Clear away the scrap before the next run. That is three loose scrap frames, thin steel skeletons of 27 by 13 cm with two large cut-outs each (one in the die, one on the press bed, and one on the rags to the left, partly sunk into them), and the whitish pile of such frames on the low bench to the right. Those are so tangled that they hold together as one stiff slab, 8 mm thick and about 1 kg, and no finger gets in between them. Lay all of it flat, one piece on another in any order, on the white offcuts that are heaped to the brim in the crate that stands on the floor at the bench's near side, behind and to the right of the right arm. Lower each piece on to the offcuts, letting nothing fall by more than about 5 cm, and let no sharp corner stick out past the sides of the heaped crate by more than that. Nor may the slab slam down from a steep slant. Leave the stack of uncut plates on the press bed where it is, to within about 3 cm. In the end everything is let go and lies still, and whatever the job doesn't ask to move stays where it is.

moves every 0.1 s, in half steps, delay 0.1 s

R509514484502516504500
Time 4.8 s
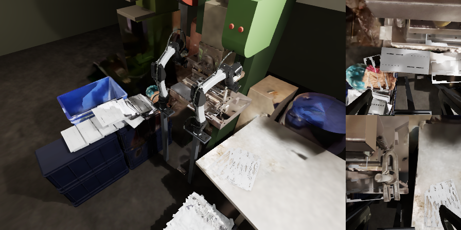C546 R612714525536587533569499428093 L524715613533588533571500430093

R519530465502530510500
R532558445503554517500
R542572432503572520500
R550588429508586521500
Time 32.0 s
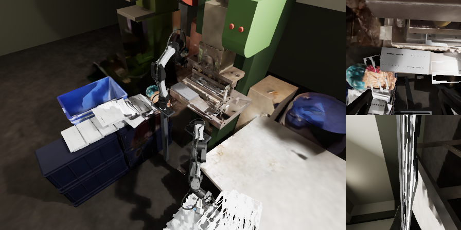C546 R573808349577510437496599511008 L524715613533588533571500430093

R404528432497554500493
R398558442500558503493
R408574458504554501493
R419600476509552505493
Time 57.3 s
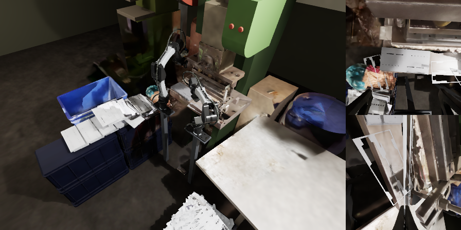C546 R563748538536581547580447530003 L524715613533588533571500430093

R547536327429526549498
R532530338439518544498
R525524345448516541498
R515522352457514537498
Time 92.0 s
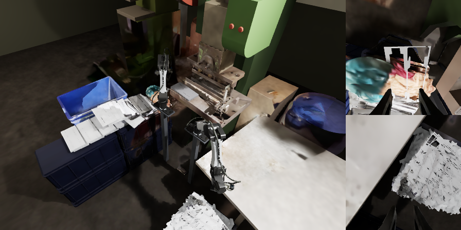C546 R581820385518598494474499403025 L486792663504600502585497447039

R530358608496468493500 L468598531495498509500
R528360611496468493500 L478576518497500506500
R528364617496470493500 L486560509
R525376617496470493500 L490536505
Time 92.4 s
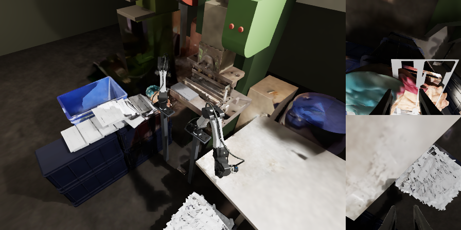C546 R585796399520597490488492401025 L482807668501600499586499448039

R521388618498472493500 L493524499
R513414606501476493500 L493520490494500503500
R507432595503480494500 L493520488492500503500
R501466569507486498500 L492520485492500503500
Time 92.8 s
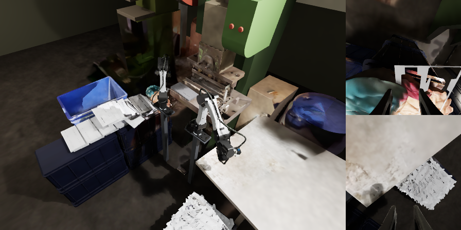C546 R589776412525596484500484401025 L482808670501600502585501448039

R499490548510490498500 L495520485492500503500
R498506531510494498500 L495514487493500502500
R499508524507494498500 L495508490
R502508521507496498500 L497502492
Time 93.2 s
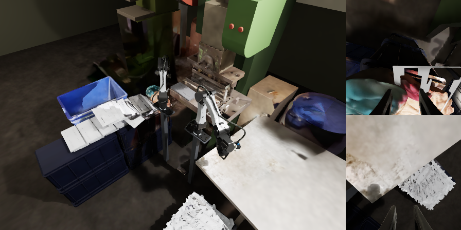C546 R589773417525596486504484401025 L482811668500600500585500448039

R502506518507496498500 L498498496
R502504516506496497500
R502502510
R502502507
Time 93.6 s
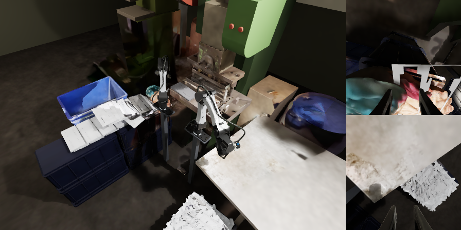C546 R589774419526596489505487401025 L482811668500600499585500448039

hold
hold
hold
hold
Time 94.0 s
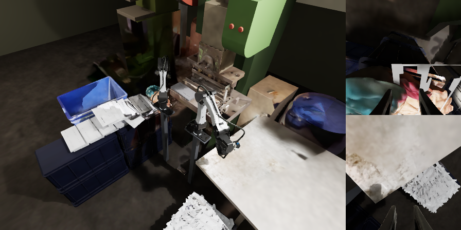C546 R589774420527596490506488401025 L482811668500600499585500448039

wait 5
L496508507
L492518514
L488530519
L488542516
L492536506
L496532504
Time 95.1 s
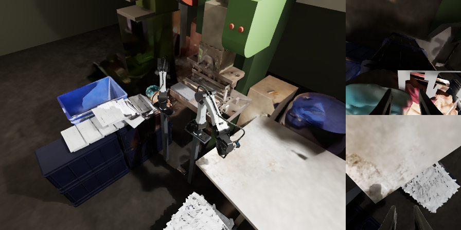C546 R589774420527596490506488401025 L480814670500600499586500448039

L500526506
L502522507
L502524507
L502526504
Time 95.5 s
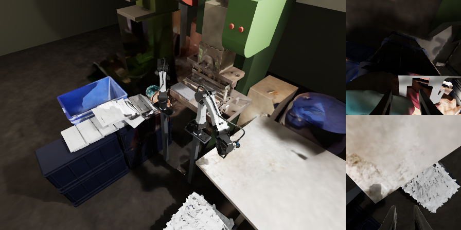C546 R589774420527596490506488401025 L479817670499600498586500448039

L502528504
L502528504
L501530501
L501526501
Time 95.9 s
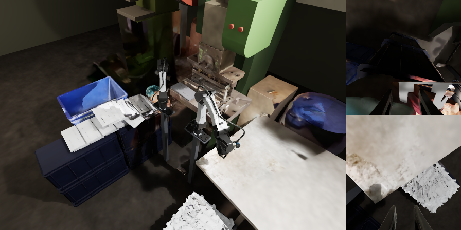C546 R589774420527596490506488401025 L479820670499600499586500448039

L501520501
L501518499
L501516499
L501514499
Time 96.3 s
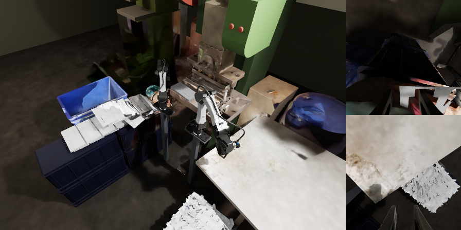C546 R589774420527596490506488401025 L479821671499600499586500448039

L501514499
L503512497
L501508499
L501504499
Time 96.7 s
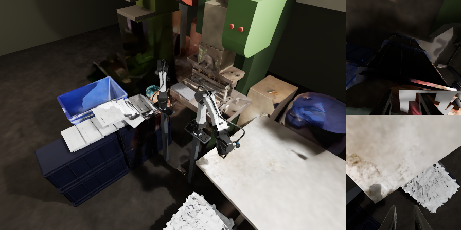C546 R589774420527596490506488401025 L479822671499600499586500448039

hold
hold
L501500499500500500462
L501498499500500500462
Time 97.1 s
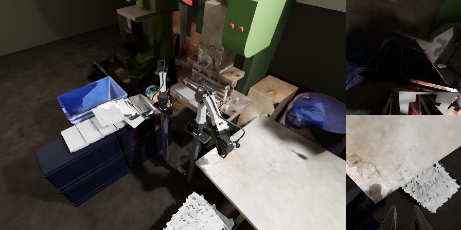C546 R589774420527596490506488401025 L479823671499600499586500448029

L501500499500500500482
L501500499500500500482
L500500500500500500482
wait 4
L504496496500504503490
L510492493502508504490
L515486484502512507490
L521478484502518510490
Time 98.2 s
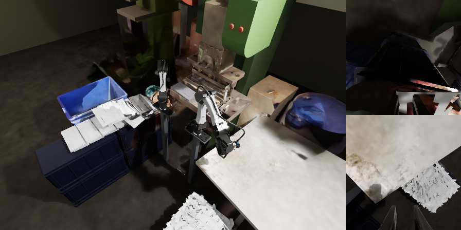C546 R589774420527596490506488401025 L479824669498600498585501447019

L522462488508520515490
L520450497512518519490
L509436503518514525490
L499422513524512528490
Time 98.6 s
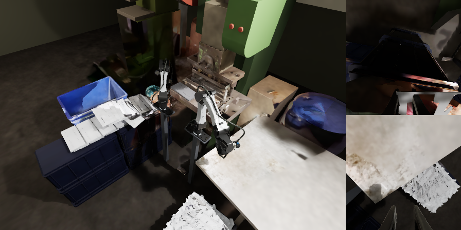C546 R589774420527596490506488401025 L483824664491600496579505439019

L481412520525506526490
L467408527525504526490
L451410528520498519490
L443416523515496514490
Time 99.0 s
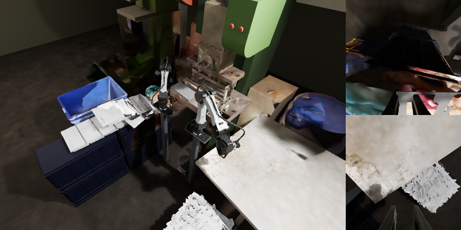C546 R589774420527596490506488401025 L482816664480598504575518437019

L441426516512494508490
L441432510507494507490
L461442510506496505490
L480450509504500504490
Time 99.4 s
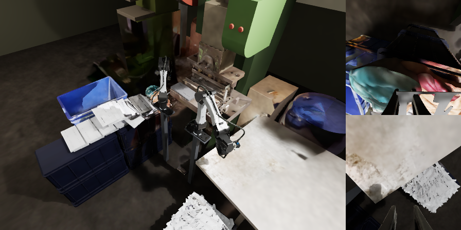C546 R589774420527596490506488401025 L474811665476597506577523440019

L492454512506502503490
L496454516509502503490
L496454519510500501490
L496454519510500501490
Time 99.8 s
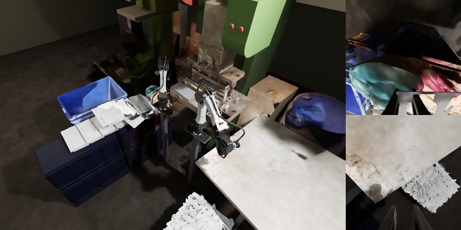C546 R589774420527596490506488401025 L473810664475597505576522439020

L496458516509500503490
L496470513507500501490
L497488506
hold
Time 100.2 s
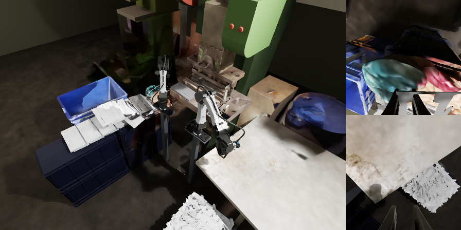C546 R589774420527596490506488401025 L473804667475596510576526440020

L498508496
L498506496
L500506497
L500506497
L500506497
L500506497
L500506497
L500506497
L500506497
L500506497
L500506497
L500506497
L500506497
L500506497
L500506497
R502492524500490503500 L488478492497492497490
R504486548500478506500 L477452487498486493490
R506476588503462508500 L467408474500472489490
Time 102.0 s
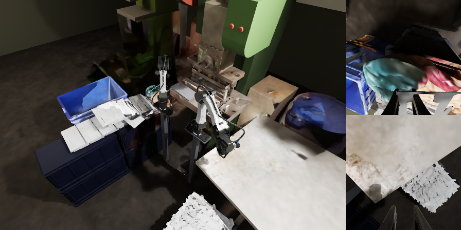C546 R590773421527596489507487401025 L472804666475596508577525441020

R504472619507450512500 L462366470504462484490
R497472643510440515500 L483332460512452481490
R491472656512436519500 L505324447515444478490
R481474663513432521500 L547354418513434477490
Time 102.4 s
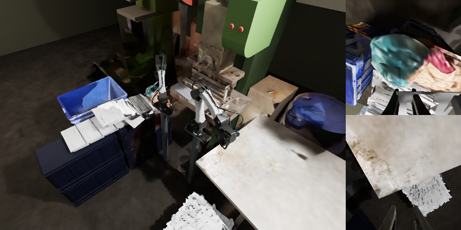C546 R593767437526596494532485407025 L464789660478598504588521457019

R474474665515432522500 L577390397508428477490
R464474664515430522513 L606434378504424479490
R458474661515430522513 L628458373502424480490
R451472657515430522507 L630472370504426484490
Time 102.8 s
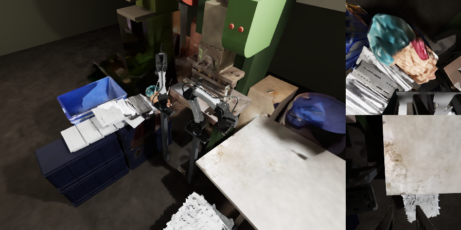C546 R593761462521598505567489426034 L474772646484599504598516488019

R445470652515430522500 L622472370505426486490
R439466643515432522500 L609472369502430489490
R439458638513436518500 L602470365500434489490
R433456632515438514500 L596472360497438489490
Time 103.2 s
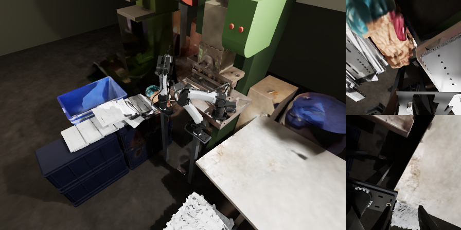C546 R587757486509598515593497464038 L494769626489599501598511516019

R428456630517440514500 L590474351493440488490
R422460624517442514500 L584474346491442486490
R420460623517442514500 L580474345491442486490
R418468623516442512500 L573476346488444486490
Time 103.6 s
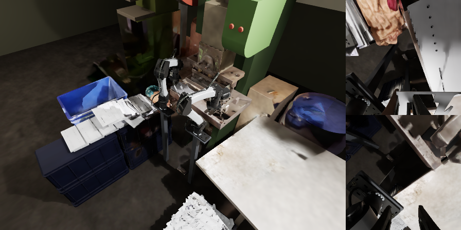C546 R576751508499597523600499508038 L509765604494600499593506536019

R418474623516442512500 L566478351487444485490
R419486621516446509500 L550482371486448489490
R419494619516448507500 L539484388486454489490
R430500604516458504500 L520490429489462495490
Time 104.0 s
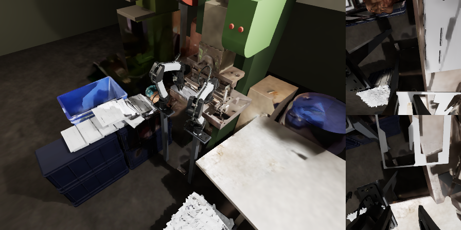C546 R562749525485596523588502547038 L520762584501600496586501551020

R439500591517466502500 L504494457490472496490
R467496565513484504500 L496496477492482500490
R484492543510494504500 L494498483494490500490
R495488528509500505500 L494498486494494500490
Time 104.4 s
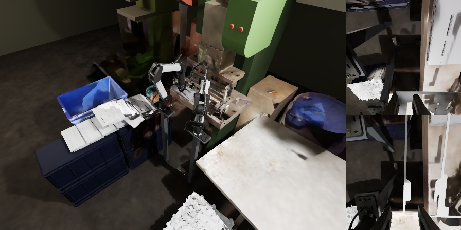C546 R553751535481595523577500563038 L523762578503600494580501560020

R494488521506502505500 L494496486496496499490
R494488519506502505500 L495496487
R493488516504500504500 L497498492
R495490514 L498500496
